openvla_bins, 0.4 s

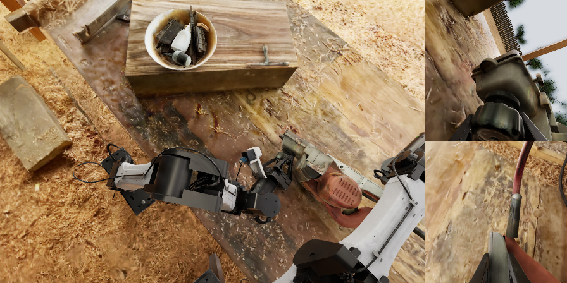R 496 165 588, 59 56 58, -57 80 -19, 22. L 216 56 700, 62 -70 36, 41 -10 -91, 53. Camera 748, 2 -30 -95

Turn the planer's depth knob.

131 109 119 142 140 120 141 135 124 121 122 104 137 113
